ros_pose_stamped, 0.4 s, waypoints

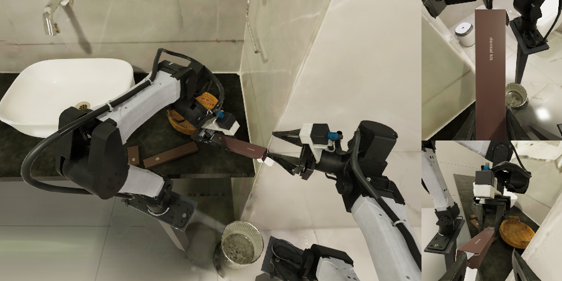R 179 -30 258, -1 100 -8, 98 2 19, 50. L 182 82 196, -2 -81 -59, -96 17 -21, 32. Camera -146 -15 705, 51 24 -83, 41 -91 0
right_pose: {position: {x: 0.1790, y: -0.0299, z: 0.2585}, orientation: {x: -0.467, y: -0.568, z: -0.521, w: 0.433}}
right_gripper: {position: 0.0499}
left_pose: {position: {x: 0.1823, y: 0.0820, z: 0.1960}, orientation: {x: 0.534, y: -0.714, z: 0.358, w: 0.280}}
left_gripper: {position: 0.0316}

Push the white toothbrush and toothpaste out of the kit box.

right_pose: {position: {x: 0.1939, y: -0.0344, z: 0.2483}, orientation: {x: -0.499, y: -0.552, z: -0.503, w: 0.439}}
right_gripper: {position: 0.0498}
left_pose: {position: {x: 0.1829, y: 0.0818, z: 0.1962}, orientation: {x: 0.534, y: -0.713, z: 0.357, w: 0.281}}
left_gripper: {position: 0.0162}
